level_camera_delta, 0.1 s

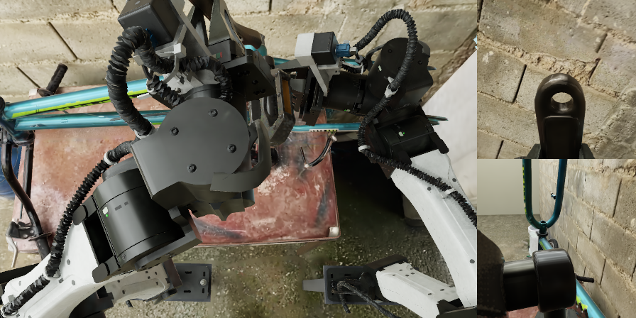R 30 498 292, -98 2 20, 20 -5 98, 13. L -33 309 253, -7 -2 100, 91 -40 6, 22. Camera 1090, -1 95 31, 100 1 0

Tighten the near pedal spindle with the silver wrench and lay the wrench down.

R495500501502498501525 L471509499493506518478
